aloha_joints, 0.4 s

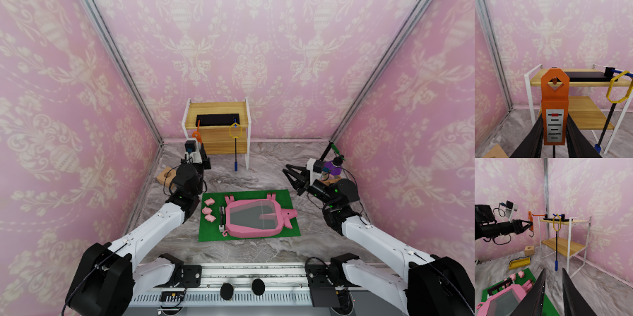R joints 14 66 26 49 -38 6, 308 -125 291, 61 78 12, 79 -62 -1, 25. L joints -22 72 40 38 -25 3, 396 219 322, 99 5 9, 5 -100 -1, 30. Camera -51 64 797, 63 0 -77, 0 -100 0
[-0.384, 1.252, 0.690, 0.658, -0.439, 0.044, 0.32, 0.246, 1.146, 0.446, 0.862, -0.664, 0.112, 0.27]

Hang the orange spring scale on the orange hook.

[-0.369, 1.302, 0.695, 0.701, -0.424, 0.039, 0.24, 0.246, 1.146, 0.446, 0.862, -0.664, 0.112, 0.27]
